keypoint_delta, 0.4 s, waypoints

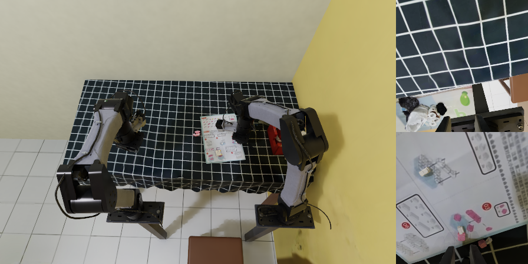R 177 848 479, 0 100 1, 35 -1 94, 17. L -251 742 382, 0 100 -1, 96 0 -28, 25. Camera 879, -1 85 52, 100 1 0

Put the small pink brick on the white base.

R499514501500500493503501501 L500500500505500499496500501
